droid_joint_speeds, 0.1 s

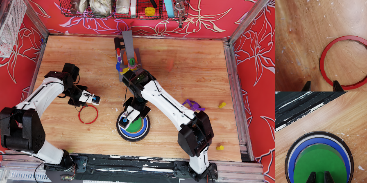R joints 44 116 103 -86 -31 -109, 196 0 133, -45 26 -85, 51 86 0, 14. L joints -4 101 68 -60 15 100, 293 239 54, -6 -25 -97, -97 24 0, 28. Camera 24 -38 890, 38 2 -93, 5 -100 -1

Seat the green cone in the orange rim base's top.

[0.00, -0.01, -0.01, 0.00, 0.00, 0.00, 1.00, 0.00, 0.00, 0.00, 0.00, 0.00, 0.00, 0.70]
